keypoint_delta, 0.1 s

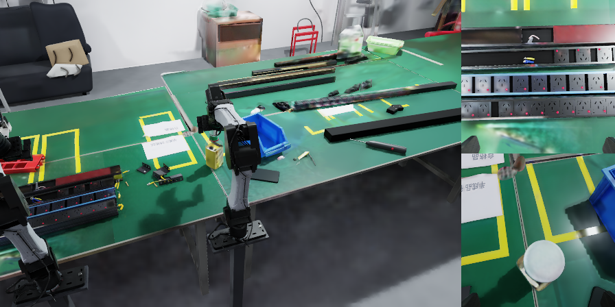R -65 712 1151, -13 73 67, 98 -1 19, 95. L -685 631 815, -16 88 45, 94 0 34, 95. Camera 938, 0 59 81, 100 -1 0

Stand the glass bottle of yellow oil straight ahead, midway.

R497504507502496507503497501
